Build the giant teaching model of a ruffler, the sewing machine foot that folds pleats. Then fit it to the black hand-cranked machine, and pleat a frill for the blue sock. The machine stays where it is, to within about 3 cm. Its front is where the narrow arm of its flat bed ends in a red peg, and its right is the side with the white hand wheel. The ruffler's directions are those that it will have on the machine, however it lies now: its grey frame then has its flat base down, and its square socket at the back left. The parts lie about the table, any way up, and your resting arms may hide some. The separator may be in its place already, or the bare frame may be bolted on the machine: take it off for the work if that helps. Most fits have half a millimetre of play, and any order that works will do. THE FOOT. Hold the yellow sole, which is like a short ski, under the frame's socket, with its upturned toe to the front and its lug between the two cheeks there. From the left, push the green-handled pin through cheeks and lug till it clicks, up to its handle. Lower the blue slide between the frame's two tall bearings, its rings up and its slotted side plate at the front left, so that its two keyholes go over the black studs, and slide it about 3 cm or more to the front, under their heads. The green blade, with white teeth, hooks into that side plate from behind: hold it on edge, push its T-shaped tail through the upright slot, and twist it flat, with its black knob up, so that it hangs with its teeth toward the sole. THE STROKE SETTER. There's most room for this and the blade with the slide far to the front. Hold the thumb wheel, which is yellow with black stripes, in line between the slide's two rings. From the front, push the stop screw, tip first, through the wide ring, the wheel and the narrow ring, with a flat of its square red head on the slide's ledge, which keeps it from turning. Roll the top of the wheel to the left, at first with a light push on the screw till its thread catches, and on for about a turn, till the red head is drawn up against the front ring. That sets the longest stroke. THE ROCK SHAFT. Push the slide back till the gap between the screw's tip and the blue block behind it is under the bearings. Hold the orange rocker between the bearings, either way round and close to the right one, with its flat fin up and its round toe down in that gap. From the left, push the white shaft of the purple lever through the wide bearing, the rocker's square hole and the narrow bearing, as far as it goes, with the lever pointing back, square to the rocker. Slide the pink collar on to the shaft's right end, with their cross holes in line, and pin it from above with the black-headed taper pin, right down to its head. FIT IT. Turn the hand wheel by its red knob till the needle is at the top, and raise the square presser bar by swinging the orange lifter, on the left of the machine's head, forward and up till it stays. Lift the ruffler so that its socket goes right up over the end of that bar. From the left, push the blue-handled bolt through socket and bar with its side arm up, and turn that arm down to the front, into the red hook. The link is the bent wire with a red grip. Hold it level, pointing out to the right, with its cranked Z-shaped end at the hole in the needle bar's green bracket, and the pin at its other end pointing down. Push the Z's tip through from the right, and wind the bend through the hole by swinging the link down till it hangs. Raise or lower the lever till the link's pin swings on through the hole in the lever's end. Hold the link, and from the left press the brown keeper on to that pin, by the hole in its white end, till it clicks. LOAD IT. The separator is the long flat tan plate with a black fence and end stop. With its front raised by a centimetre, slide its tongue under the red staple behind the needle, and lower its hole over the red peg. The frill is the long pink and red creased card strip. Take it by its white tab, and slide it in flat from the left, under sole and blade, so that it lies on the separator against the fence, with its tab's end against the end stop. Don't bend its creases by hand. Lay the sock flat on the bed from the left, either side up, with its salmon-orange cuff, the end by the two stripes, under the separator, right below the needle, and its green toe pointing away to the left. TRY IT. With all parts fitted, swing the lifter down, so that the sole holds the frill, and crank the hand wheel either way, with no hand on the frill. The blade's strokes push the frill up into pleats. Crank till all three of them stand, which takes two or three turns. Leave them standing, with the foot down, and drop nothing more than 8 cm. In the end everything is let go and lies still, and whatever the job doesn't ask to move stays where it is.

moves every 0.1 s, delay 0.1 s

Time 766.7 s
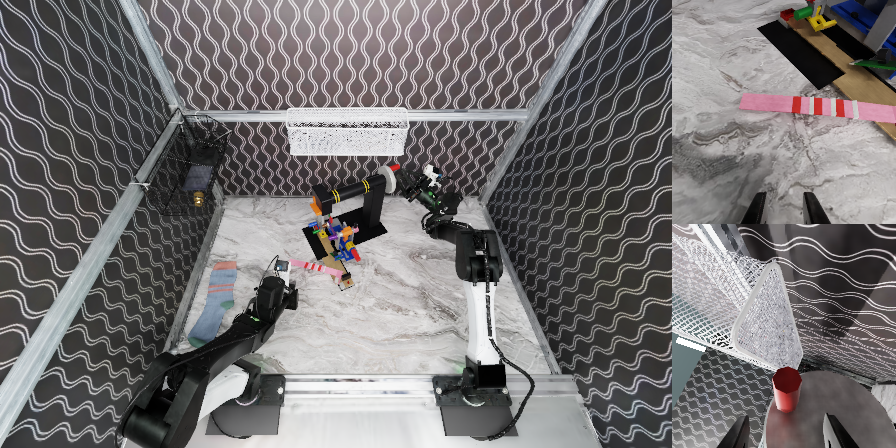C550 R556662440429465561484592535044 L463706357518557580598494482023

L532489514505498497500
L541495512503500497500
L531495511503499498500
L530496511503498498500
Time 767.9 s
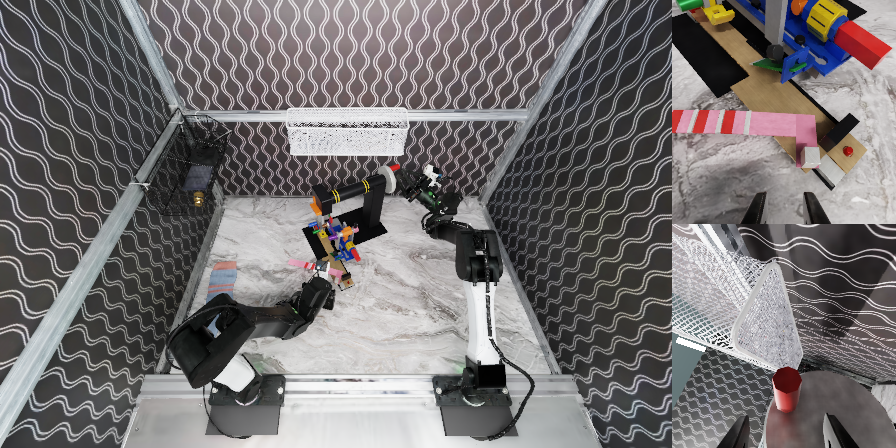C550 R556662440429465561484592535044 L493711359528558576596491472023

L512500505
L511500505501500501500
L512501504
L511502504
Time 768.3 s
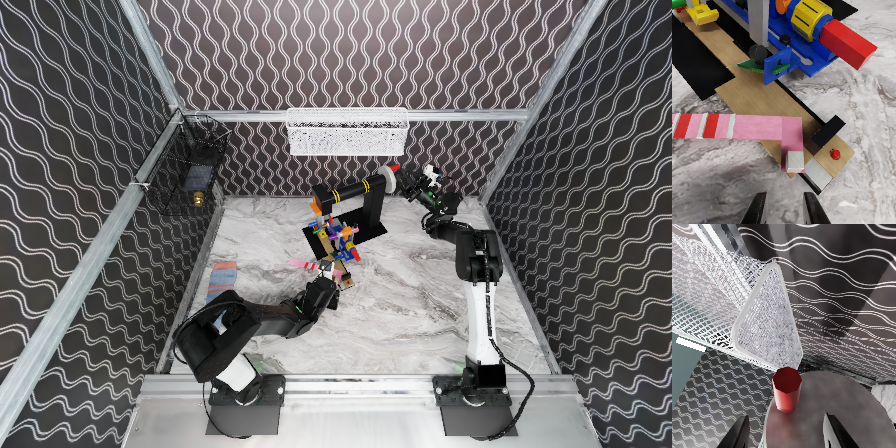C550 R556662440429465561484592535044 L496711359529558576595491471023

L509500505
L506499505
L503498506
L503498505
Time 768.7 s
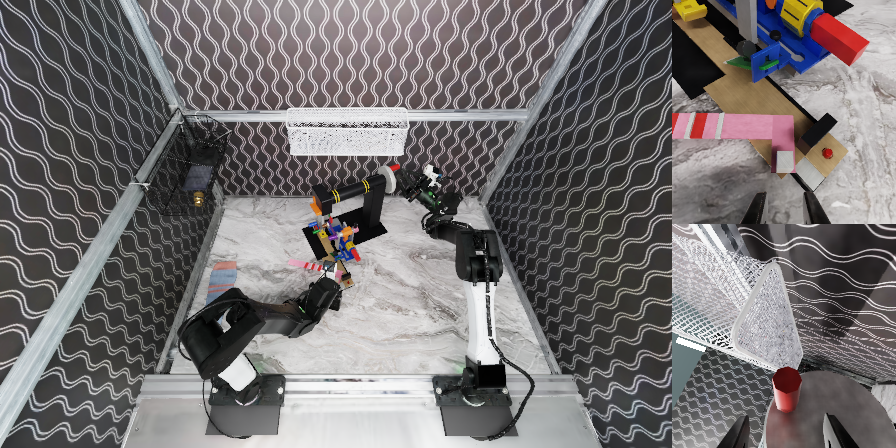C550 R556662440429465561484592535044 L498712358530559575595491470023

L503498505
L503498505
L502499504
L501499503
hold
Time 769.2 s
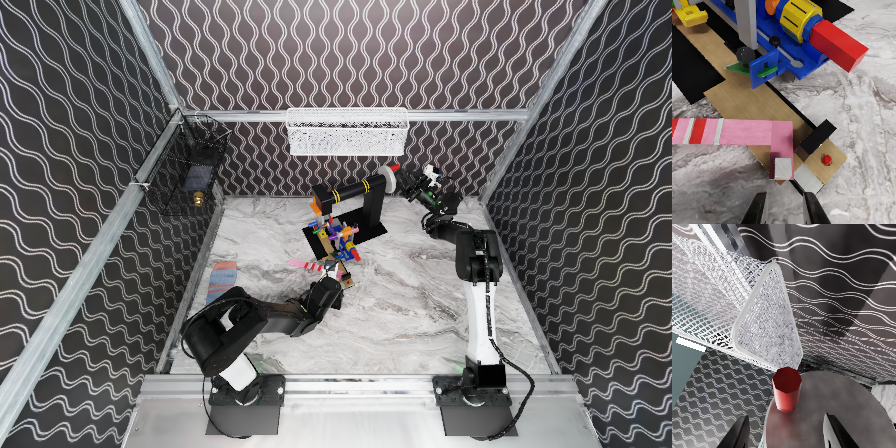C550 R556662440429465561484592535044 L498712359528558576595492471023

hold
hold
hold
hold
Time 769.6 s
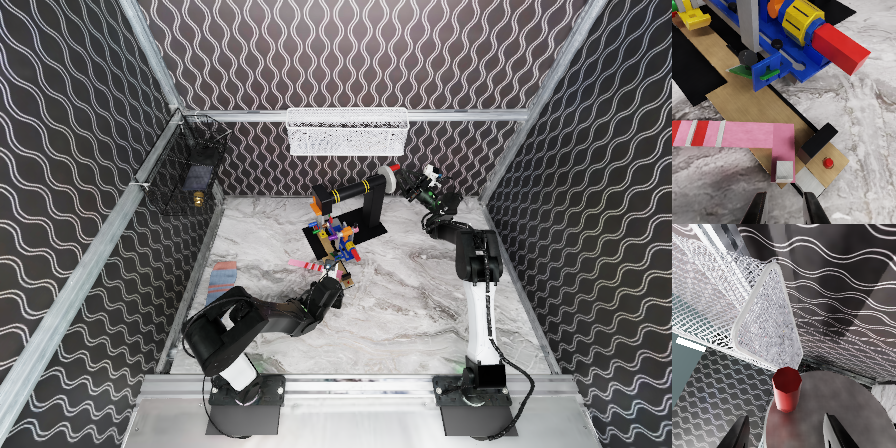C550 R556662440429465561484592535044 L498712360528558577596492471023

L501505503499501504500
L502509507498501506500
L501510508498501508500
L498512506498502508500
L496512504498502508500
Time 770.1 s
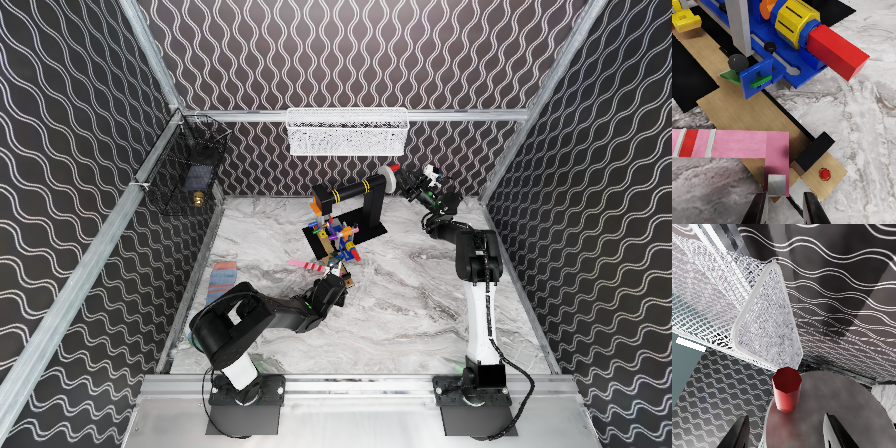C550 R556662440429465561484592535044 L501713362527558576596494471023

L495513503498501507500
L496512504499501506500
L496511505499501504500
L496508505500500503500
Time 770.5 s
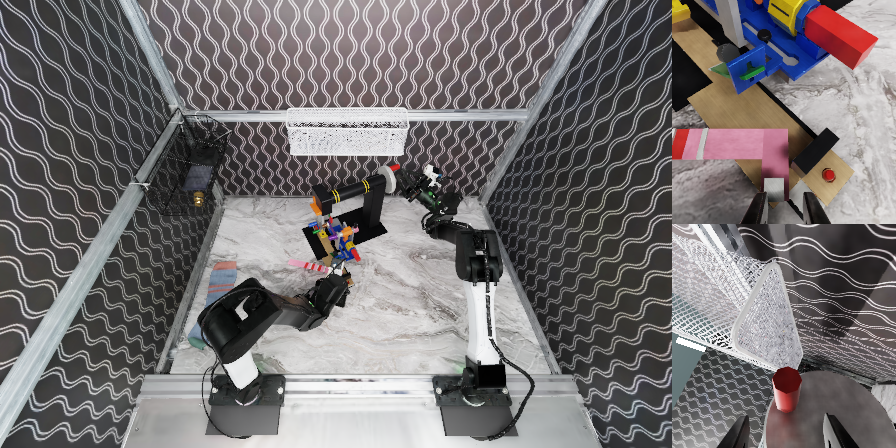C550 R556662440429465561484592535044 L501716363526561575595497470023

L496503505
L497499504
L497499504
L497499503
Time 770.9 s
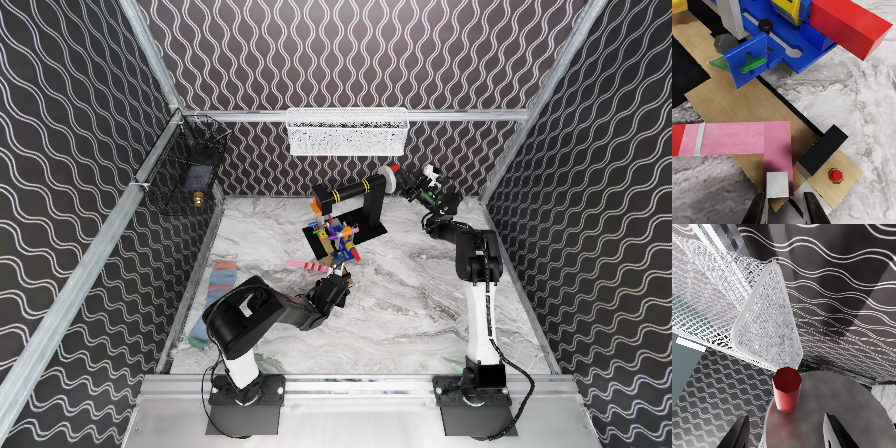C550 R556662440429465561484592535044 L501718363525561575595498470023

L496500503
L497500502
L498500501
hold
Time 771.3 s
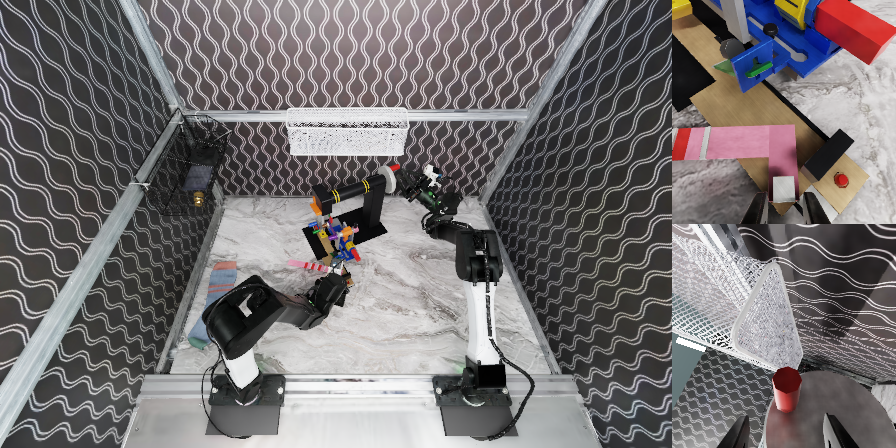C550 R556662440429465561484592535044 L500717364524561575595499470023

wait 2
L501499500
L502497501
L502497502499499500500
L502499503499498500500
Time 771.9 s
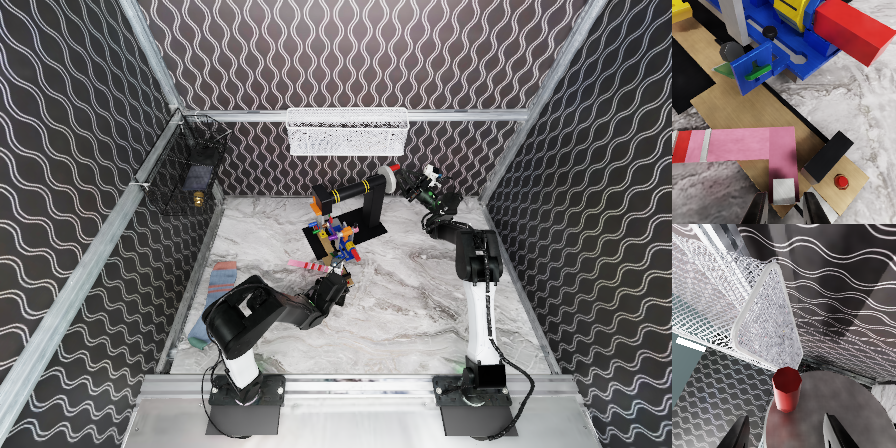C550 R556662440429465561484592535044 L500717364524561576595499470023

hold
L498504499498498501500
L496506497498498502500
L496506497498498502500
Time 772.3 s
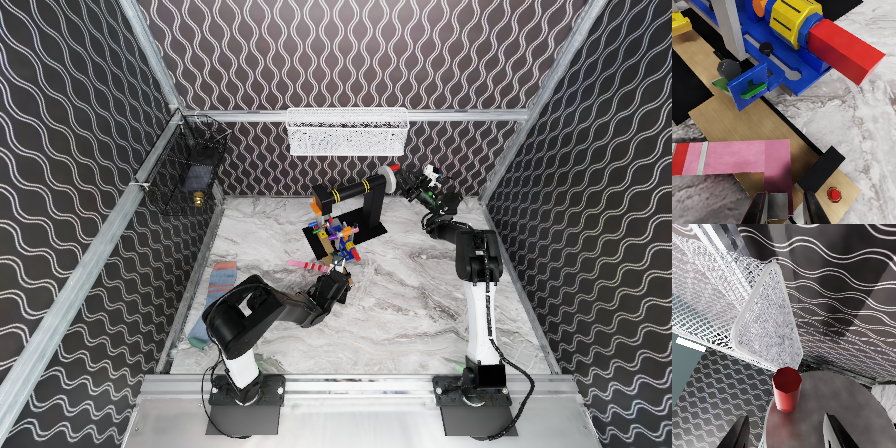C550 R556662440429465561484592535044 L501715366525560576595499470023

L497506497498498502500
L497506497498498501500
L498505497
L498503498
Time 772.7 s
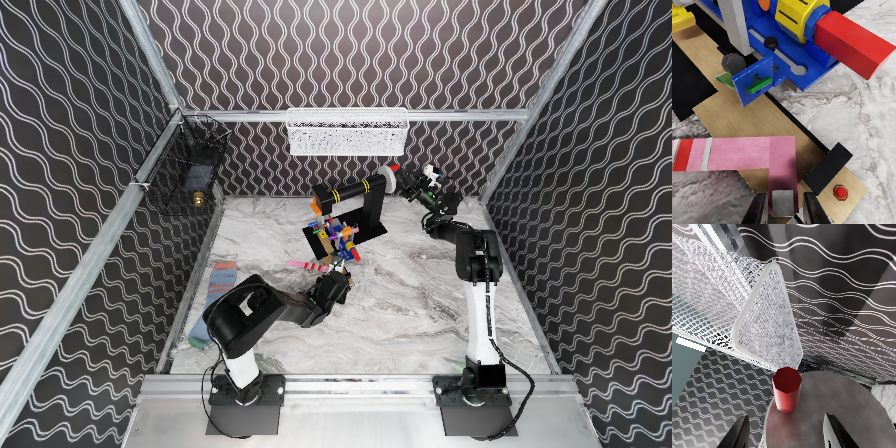C550 R556662440429465561484592535044 L501716365523560576596500471023

hold
hold
hold
hold
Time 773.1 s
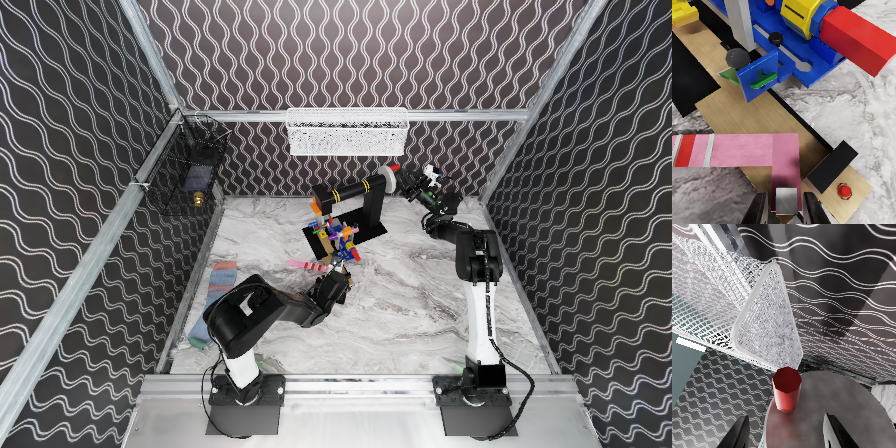C550 R556662440429465561484592535044 L500717365522561576596499473023

L500500500500501500494
L500500500500501501494
L500501499500501501489
L501501499500501500491
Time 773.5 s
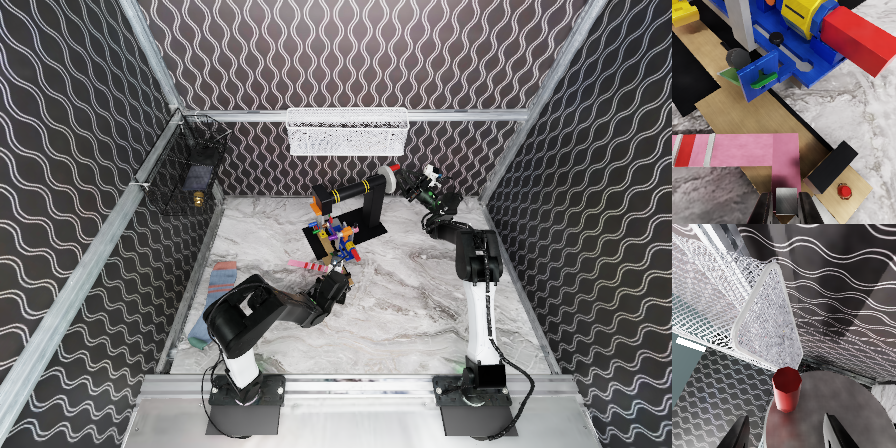C550 R556662440429465561484592535044 L500717365522561576596499473015

L500500500500501500493
L500500500500501500494
L501500499500501500495
L501501499499501500495
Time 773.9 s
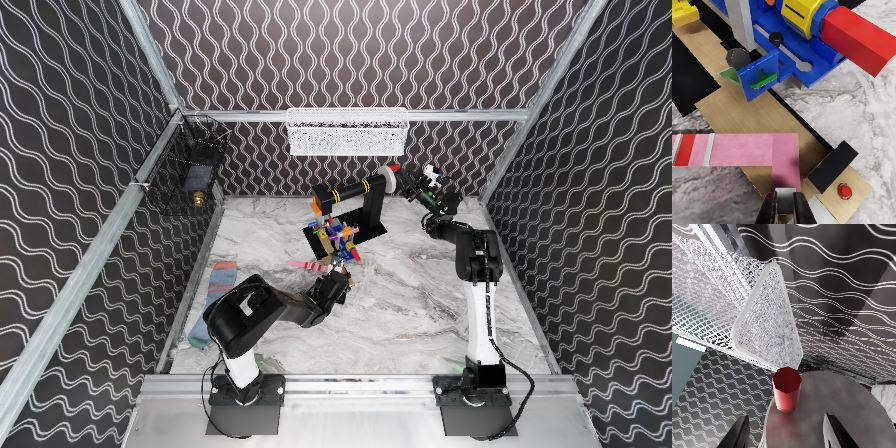C550 R556662440429465561484592535044 L500717365522561576596499473011

L501500499500501500504
hold
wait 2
L498500499499501502500
L496500499499501503500
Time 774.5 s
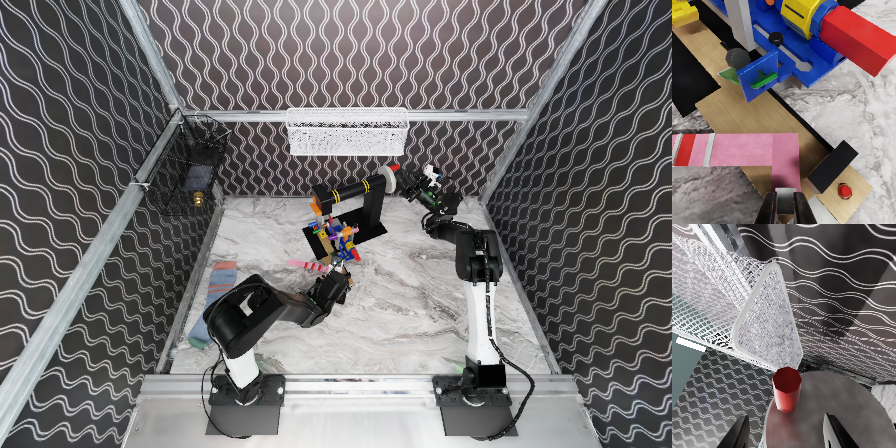C550 R556662440429465561484592535044 L500717365522561576596500473011

L497496499500504503500
L499493498501508503500
L497493497502511503500
L495492497502513502500
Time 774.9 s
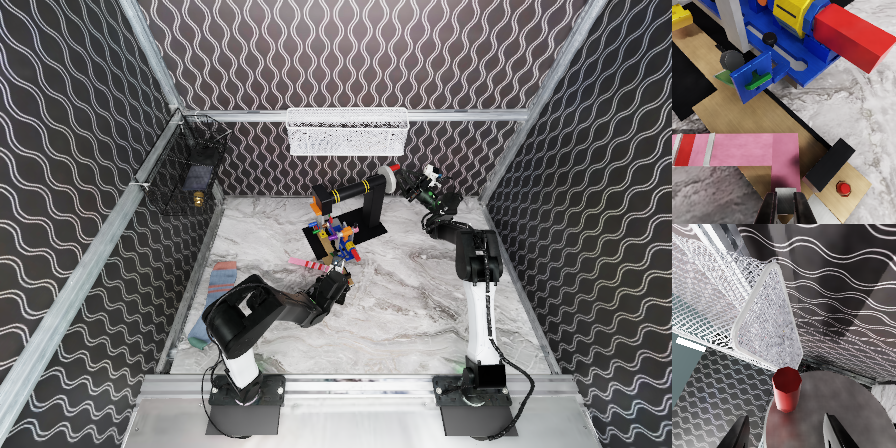C550 R556662440429465561484592535044 L500716365524561575595502468011

L493492497503514502500
L493493498503514502500
L494493498503515502500
L495493498503514502500
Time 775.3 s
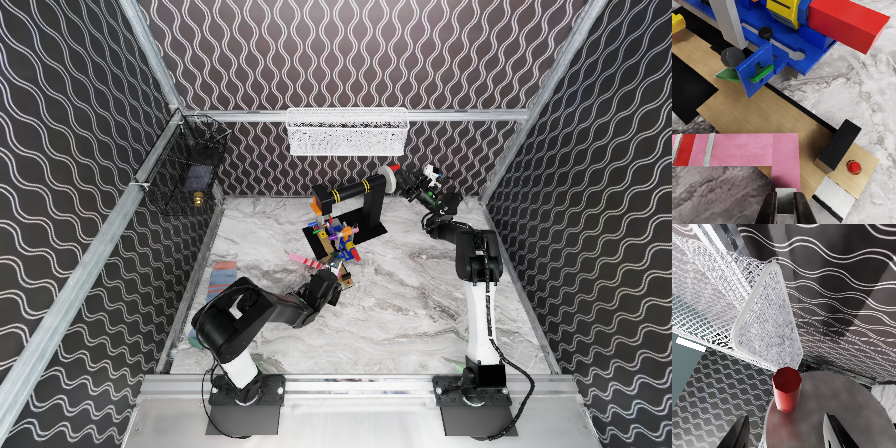C550 R556662440429465561484592535044 L497716364531562572590505457011

L497493498503511501500
L497494499502507500500
L496494500502503499500
L494494502
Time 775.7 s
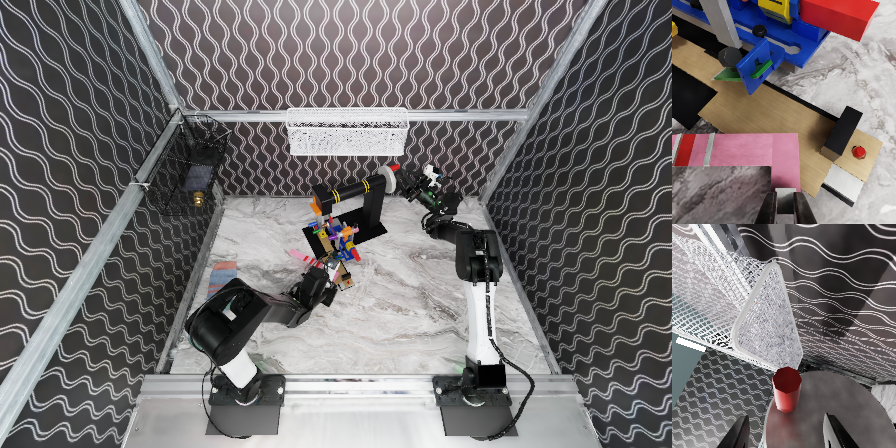C550 R556662440429465561484592535044 L495716364535562570586508450011

L494494501
L495494501
L497494501
L498494501
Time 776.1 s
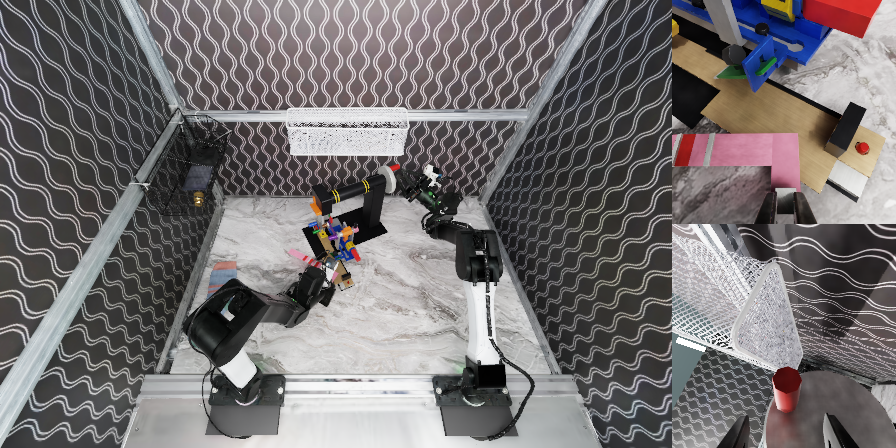C550 R556662440429465561484592535044 L494716364537562569585507448011

L498494501
L498494502
L499494502
L500494502
L501495502
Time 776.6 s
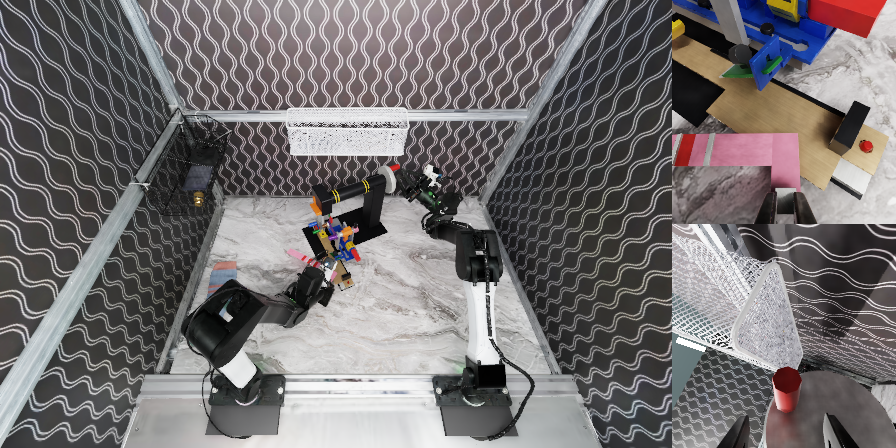C550 R556662440429465561484592535044 L493716364536562570586507449011

L501497501
hold
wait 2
L505499498501506500500
L508498496501513500500
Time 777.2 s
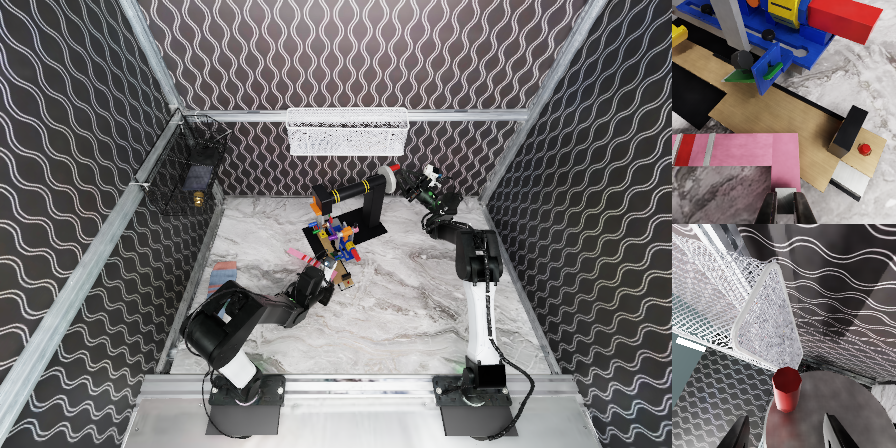C550 R556662440429465561484592535044 L493715364537561570585507449011

L505499495501517500500
L502500495501519500500
L500500494501519500500
L501500493501521500500
